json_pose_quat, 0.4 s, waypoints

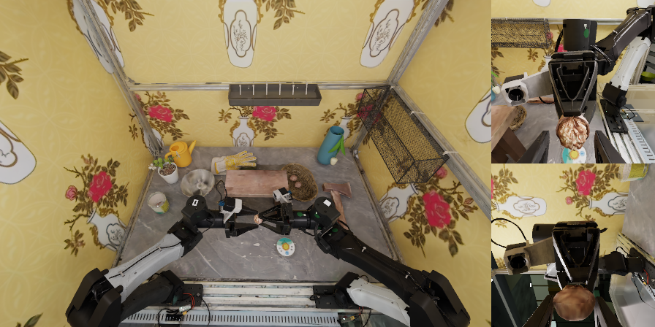R 179 -11 276, 1 100 1, -5 1 -100, 36. L 180 15 272, 1 -100 -2, -100 -1 1, 40. Camera -95 25 890, 63 3 -77, 1 -100 -2
{"right": {"position": [0.179, -0.011, 0.276], "rotation": [0.709, -0.704, 0.023, 0.016], "gripper": 0.036}, "left": {"position": [0.180, 0.015, 0.272], "rotation": [0.493, 0.510, -0.502, 0.495], "gripper": 0.040}}

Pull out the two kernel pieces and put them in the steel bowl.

{"right": {"rotation": [0.709, -0.705, 0.023, 0.016], "gripper": 0.027}, "left": {"position": [0.177, 0.014, 0.269], "rotation": [0.488, 0.511, -0.501, 0.500]}}
